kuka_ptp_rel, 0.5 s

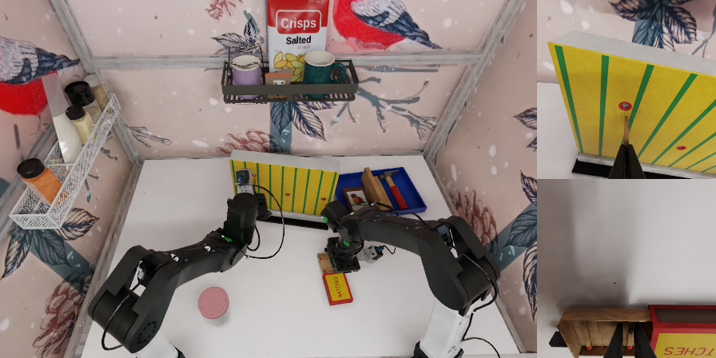R joints 30 106 63 -45 -4 112, 275 -135 19, -1 9 -100, -99 -12 0, 11. L joints -33 94 48 30 -24 -16, 430 105 195, 96 -13 -26, -9 -98 15, 4. Camera -121 64 888, 65 0 -76, -2 -100 -1

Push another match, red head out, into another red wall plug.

R: PTP_REL {A1 0.00, A2 0.00, A3 -0.05, A4 0.02, A5 -0.02, A6 -0.24}
R: GRIP(0.0)
L: PTP_REL {A1 0.22, A2 0.31, A3 -0.05, A4 1.88, A5 1.57, A6 0.07}
L: GRIP(0.0)
